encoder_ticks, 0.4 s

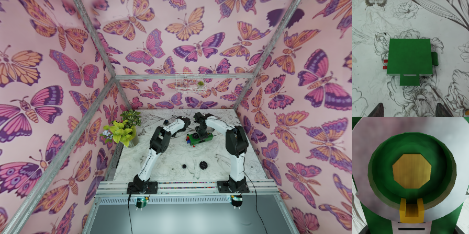R joints 26 119 94 -64 1 101, 363 -130 67, 2 -1 -100, -96 -26 -2, 72. L joints -37 138 114 -75 -44 -106, 418 140 67, 31 63 -71, 90 -43 2, 56. Camera -114 77 889, 65 0 -76, -1 -100 0
2341,3405,3123,1322,2062,3194,72,1630,3621,3349,1190,1547,847,56

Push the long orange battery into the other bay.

2337,3415,3116,1328,2050,3196,32,1630,3621,3349,1190,1548,847,56
